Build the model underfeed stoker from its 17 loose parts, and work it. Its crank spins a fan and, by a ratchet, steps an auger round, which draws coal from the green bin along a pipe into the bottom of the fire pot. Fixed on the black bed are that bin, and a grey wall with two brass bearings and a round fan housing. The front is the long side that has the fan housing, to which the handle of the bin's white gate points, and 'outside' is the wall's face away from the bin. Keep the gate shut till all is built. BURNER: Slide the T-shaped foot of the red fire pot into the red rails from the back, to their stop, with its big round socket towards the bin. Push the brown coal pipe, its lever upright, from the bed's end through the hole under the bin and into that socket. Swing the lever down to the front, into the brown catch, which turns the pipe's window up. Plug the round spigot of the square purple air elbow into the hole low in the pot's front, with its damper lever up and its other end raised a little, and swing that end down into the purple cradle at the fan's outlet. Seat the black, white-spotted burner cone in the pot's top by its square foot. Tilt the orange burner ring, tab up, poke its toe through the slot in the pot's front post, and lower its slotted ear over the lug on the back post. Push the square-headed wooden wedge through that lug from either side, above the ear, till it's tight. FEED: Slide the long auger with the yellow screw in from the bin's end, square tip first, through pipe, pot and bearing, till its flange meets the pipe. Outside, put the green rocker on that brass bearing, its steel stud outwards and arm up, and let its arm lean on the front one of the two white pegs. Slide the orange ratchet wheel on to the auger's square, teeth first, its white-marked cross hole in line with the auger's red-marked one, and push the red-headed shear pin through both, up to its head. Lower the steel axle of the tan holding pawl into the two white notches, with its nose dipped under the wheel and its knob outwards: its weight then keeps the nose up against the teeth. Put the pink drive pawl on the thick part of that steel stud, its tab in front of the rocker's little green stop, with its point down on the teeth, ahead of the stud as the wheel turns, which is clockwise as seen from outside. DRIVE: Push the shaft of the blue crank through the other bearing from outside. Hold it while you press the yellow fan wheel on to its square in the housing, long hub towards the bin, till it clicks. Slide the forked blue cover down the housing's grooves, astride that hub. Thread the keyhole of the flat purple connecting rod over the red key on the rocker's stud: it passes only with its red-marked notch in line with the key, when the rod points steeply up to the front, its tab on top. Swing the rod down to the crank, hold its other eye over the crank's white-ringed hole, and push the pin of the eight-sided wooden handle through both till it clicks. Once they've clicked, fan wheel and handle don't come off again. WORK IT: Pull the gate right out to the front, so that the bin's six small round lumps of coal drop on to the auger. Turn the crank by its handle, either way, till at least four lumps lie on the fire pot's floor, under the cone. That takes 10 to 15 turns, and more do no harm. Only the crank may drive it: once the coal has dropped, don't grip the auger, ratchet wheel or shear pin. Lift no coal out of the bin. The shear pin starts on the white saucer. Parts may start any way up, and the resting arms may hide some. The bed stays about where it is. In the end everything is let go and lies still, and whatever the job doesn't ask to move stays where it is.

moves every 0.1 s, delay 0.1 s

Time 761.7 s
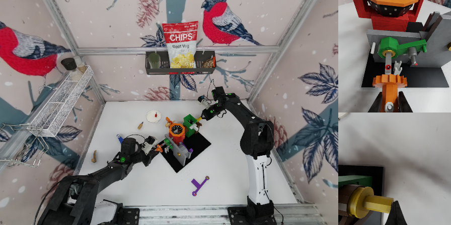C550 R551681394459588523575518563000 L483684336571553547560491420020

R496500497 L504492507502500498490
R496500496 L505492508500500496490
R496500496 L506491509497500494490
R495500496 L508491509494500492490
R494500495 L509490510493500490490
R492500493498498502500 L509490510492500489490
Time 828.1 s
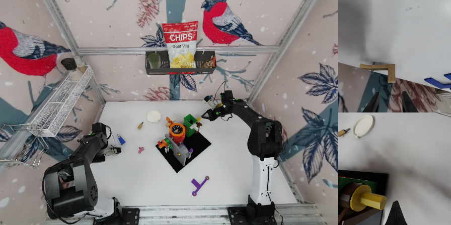C550 R552680395437572529568532567000 L396685327449586501527517405030

L495501497
L495501497
L495502497
L495501497
L496501497
L496501497
L496501497
L496501497
L496501497
L496501497
L496501498
L498500499
L498500500
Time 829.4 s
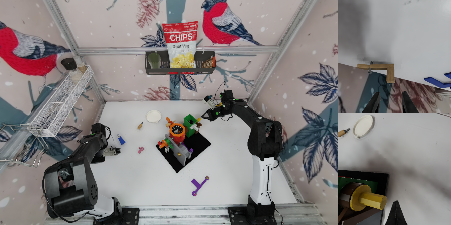C550 R552680395437572529568532567000 L395686326448586500527516405030

hold
hold
L497503500
L495505500
L492510500500499501500
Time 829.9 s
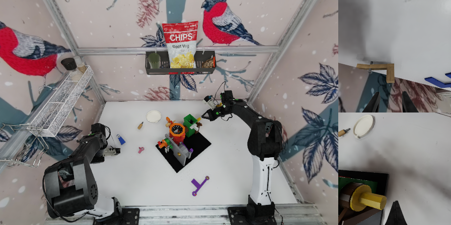C550 R552680395437572529568532567000 L394686326448585500527516405030

L490511502
L490510503501499501500
L492507504
L494505505
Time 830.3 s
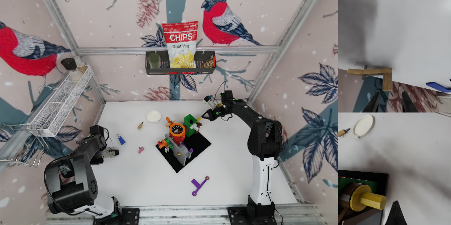C550 R552680395437572529568532567000 L392690325448585498528515405030

L494505504
L494506503
L495506502
L496505503
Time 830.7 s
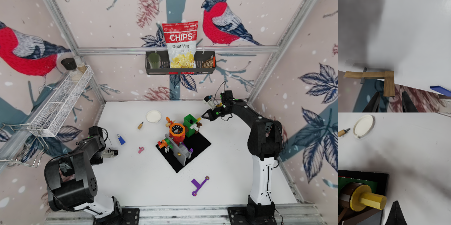C550 R552680395437572529568532567000 L390692326447585498529516405030

L497504503
L498502503
L500501502
L500500502
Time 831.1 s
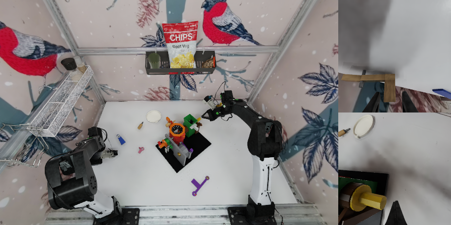C550 R552680395437572529568532567000 L389693326447585498528516405030

hold
hold
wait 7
L501500501501499499470
L501500501501499499470
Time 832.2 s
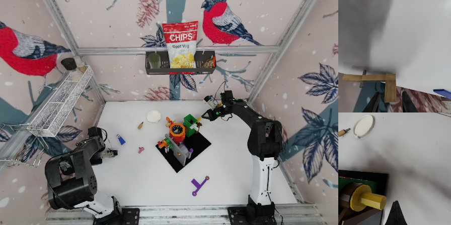C550 R552680395437572529568532567000 L389693326447585499528516405022

L501500501501499500488
L501500501500499500488
L501500501500499500488
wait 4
L499489504502500501490
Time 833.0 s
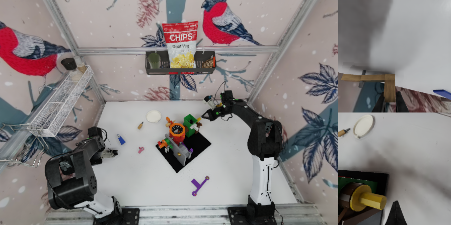C550 R552680395437572529568532567000 L389693326447585499529517406013

L498478507504500501490
L502468508508498500490
L507461508512496499490
L519465500515494496490
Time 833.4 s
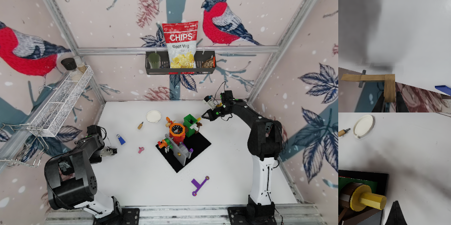C550 R552680395437572529568532567000 L388688328447585501531520407013

L527472493516492492490
L536481492518492489490
L541488490519492487490
L544493493521492485490
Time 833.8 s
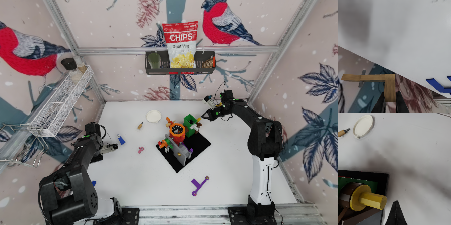C550 R552680395437572529568532567000 L395681327452587510538531413013

L545493497523492484490
L546495500524492482490
L547496502524493481490
L547497502523493479490
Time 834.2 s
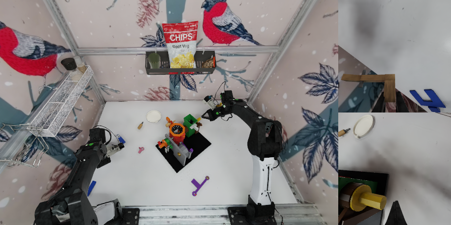C550 R552680395437572529568532567000 L411681324464590526550542424013

L547497503523493478490
L547496503522494477490
L548496503521495476490
L549495504519496474490
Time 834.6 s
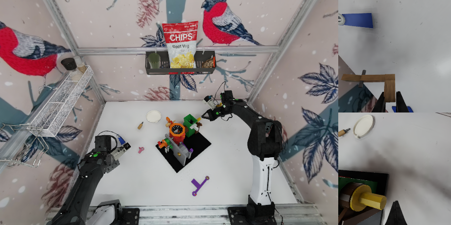C550 R552680395437572529568532567000 L425682323481589540562543434013

L550495504518497473490
L550494504516497472490
L551494503514498471490
L550492503513499470490
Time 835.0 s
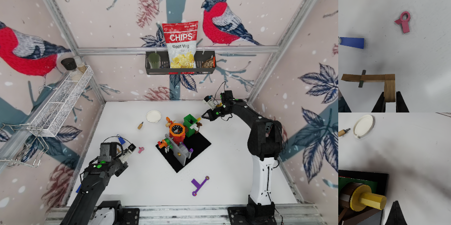C550 R552680395437572529568532567000 L438683322498587549572536440013

L551492503511500470490
L551491502509500469490
L552489503508501469490
L551488502507502468490
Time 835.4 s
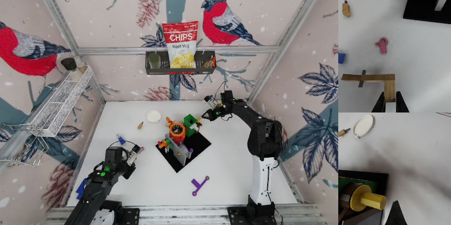C550 R552680395437572529568532567000 L452684320520582554579518442013

L552487502506503468490
L552486502504504469490
L553485502502505469490
L552484503500505469490
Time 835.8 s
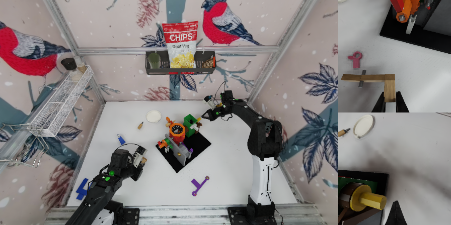C550 R552680395437572529568532567000 L467684318543574552580496440013

L552484502499505469490
L552483502498506469490
L552482501497507470490
L552478503497508470490
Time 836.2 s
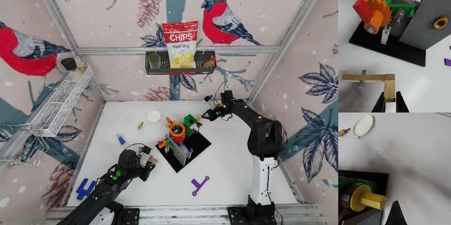C550 R552680395437572529568532567000 L481685317562566543574470439013

L553476503497508470490
L553471506497509471490
L551466509499509472490
L543463512502507475490
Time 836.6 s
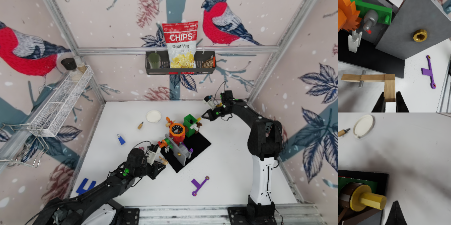C550 R552680395437572529568532567000 L495685316577556531562447442013

L539461516503507477490
L535462517503507478490
L527467513504506483490
L515472512506505487490
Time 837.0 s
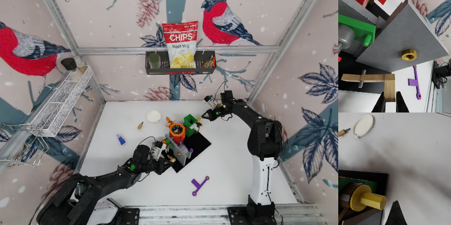C550 R552680395437572529568532567000 L504683319586546524551433445013

L507473513509504490490
L503477514509504492490
L501481513508503494490
L500483510508503495490
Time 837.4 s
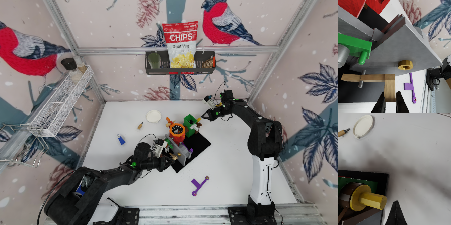C550 R552680395437572529568532567000 L505681321588541522546430446013

L502483507508504496490
L502483506509504496490
L502487505509503497490
L500491503508501498490
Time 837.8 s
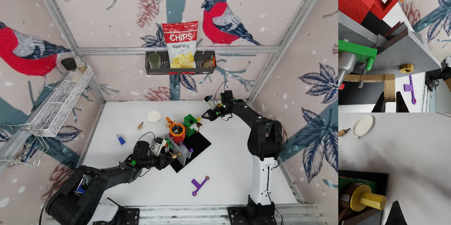C550 R552680395437572529568532567000 L505680322589540521545429445013

L499494503508500499490
L498495503508500500490
L498495503508500499490
L498494503508500499490
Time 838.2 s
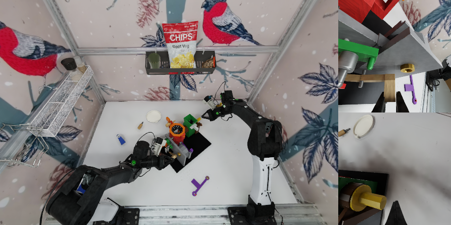C550 R552680395437572529568532567000 L505680322589540522545429446013

L498494503508500499490
L499493504508500499490
L499492504508500499490
L499492504508500499490
L499492503508500499490
L499492503508500499490
L499492503508500499490
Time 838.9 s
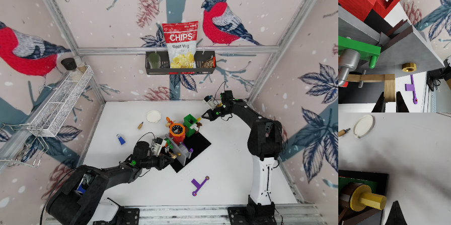C550 R552680395437572529568532567000 L504681322589541522546430446013

L499492503508501499490
L499492503508501498490
L499492503508501498490
L499492503507501498490
L498487503511502497490
L498482504515503495490
L497483503515503495490
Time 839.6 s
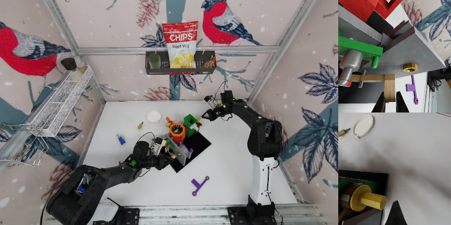C550 R552680395437572529568532567000 L504681323588541523546430445013

L497485502513504495490
L499486501511504496490
L500486501510504496490
L501491500507503497490
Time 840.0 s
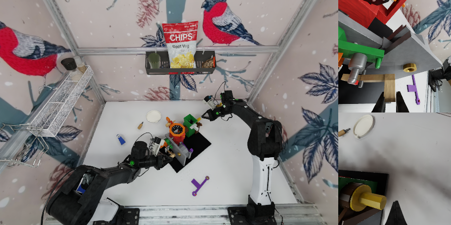C550 R552680395437572529568532567000 L503680324589539524545432442013

L501494501504501498490
L501497501502500499490
L501495501
L501494501503501499490
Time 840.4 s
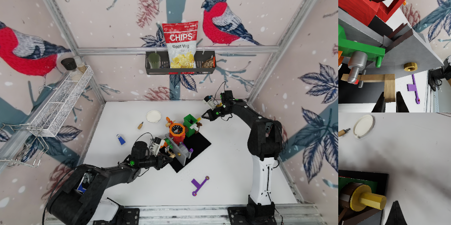C550 R552680395437572529568532567000 L503681323589539523545431443013

L501493502504501499490
L501493502504501498490
L501491503505501498490
L502491503506501498490
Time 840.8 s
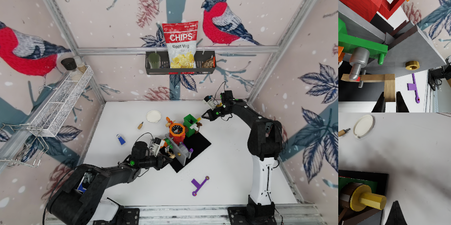C550 R552680395437572529568532567000 L503682323589540523545430444013

L502490503506501498490
L502490503506501498490
L502490503506501498490
L502490503506501498490
L502490503506501498490
L502490503506501498490
L501490503506501498490
L501491502505501498490
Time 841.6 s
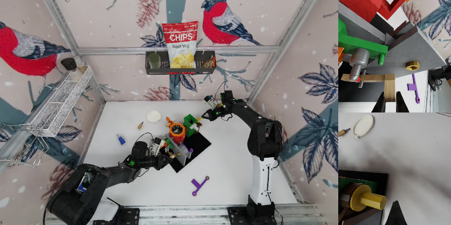C550 R552680395437572529568532567000 L503682323589539523545431444013

L501493501504501499490
L501494501503501499490
L501494501503501499490
L501494501503501499490
L501494501503501499490
L500494501503501499490
L501494501503501499490
L501494501
L501494501
L501494501
L501494501
L501491501504501498490
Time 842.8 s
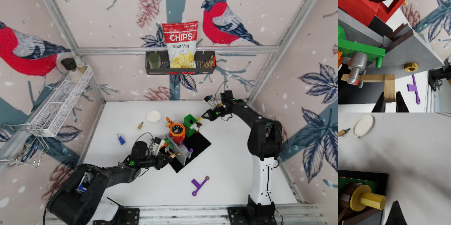C550 R552680395437572529568532567000 L503681324589539524545432442013

L501488501504501497490
L501490500503501498490
L501494500
L500501500
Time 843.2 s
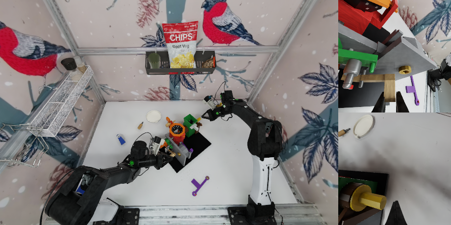C550 R552680395437572529568532567000 L503678324590536524543433439013

L499506499498500501490
L499506499
L499507499497500501490
L499507499497500501490
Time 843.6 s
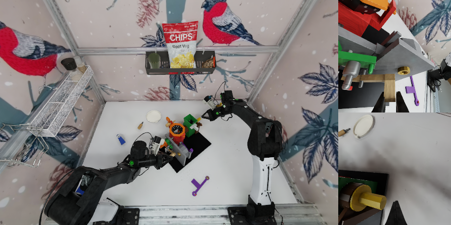C550 R552680395437572529568532567000 L503678324590536525543433439013

L499507499497500501490
L499507499497500501490
L499507499497500501490
L499506499
L499504499
L499502500
L499502500
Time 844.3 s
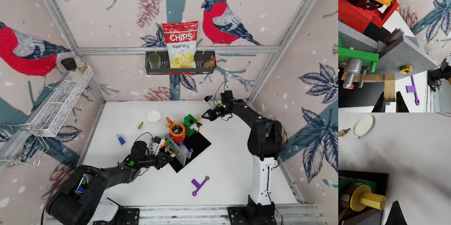C550 R552680395437572529568532567000 L503679324590536524543433440013

L499502500
L499502500
L499502500
L499502499
L499502499
L499502500
L499502500
L500502499
hold
L499502500
L499502500
L500502499
L500502499
L499502500
L499502501
L499502501
L498502501
L499501501
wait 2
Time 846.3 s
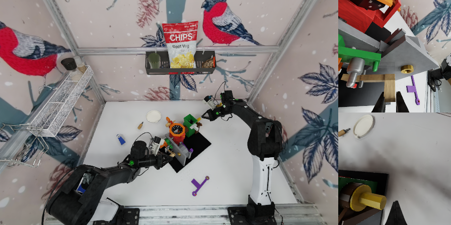C550 R552680395437572529568532567000 L503679324590536524543433440013

hold
hold
hold
hold
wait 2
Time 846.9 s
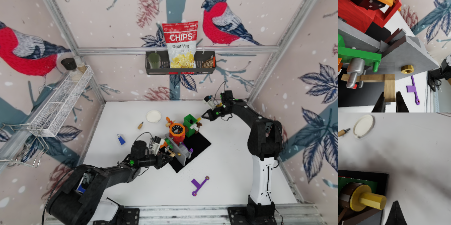C550 R552680395437572529568532567000 L503679324590537524543432441013

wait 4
L499500501
hold
L498500502
L497500503
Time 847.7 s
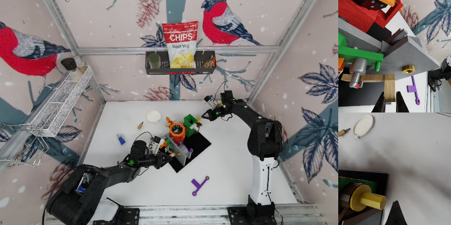C550 R552680395437572529568532567000 L502679325590537524544432441013

L497500503
L497500503
L498501502
L498501503
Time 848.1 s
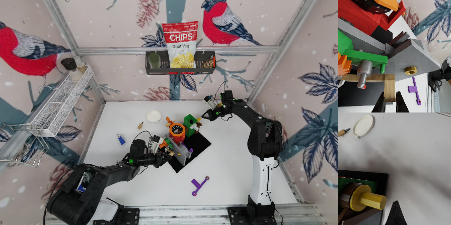C550 R552680395437572529568532567000 L501679326590537524544432441013

L498501502
L498500501
hold
hold
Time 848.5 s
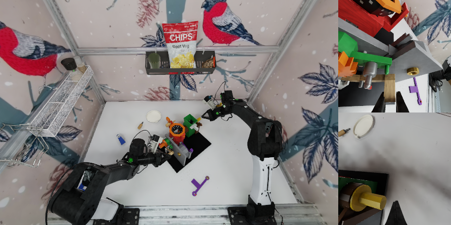C550 R552680395437572529568532567000 L501680327590537524544432441013

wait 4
L499500502
L498500503
L497500504
L497501504
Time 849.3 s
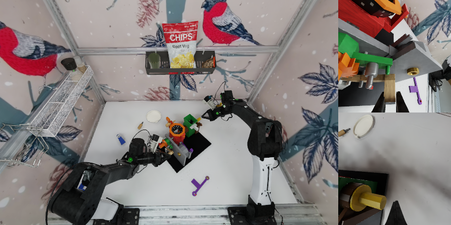C550 R552680395437572529568532567000 L500679327590537524543432441013

L498502502
L499502501
hold
hold
